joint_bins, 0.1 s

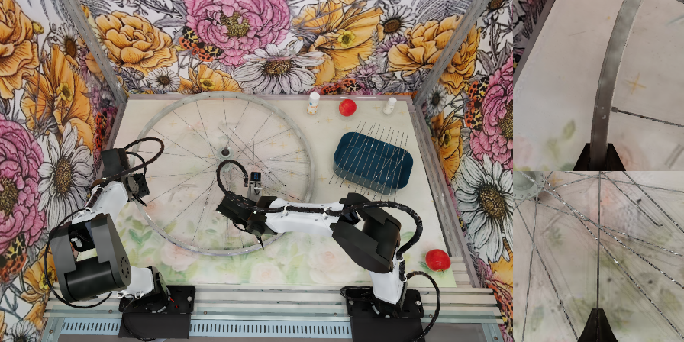R joints 65 115 75 -29 31 60, 264 54 53, 60 6 -80, 0 -100 -8, 1. L joints 18 82 43 -23 -6 -2, 307 422 72, 42 24 -87, 39 -92 -7, 13. Camera -124 29 928, 51 1 -86, 2 -100 -1

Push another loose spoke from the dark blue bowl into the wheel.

127 129 129 129 128 127 0 128 128 128 128 128 128 22
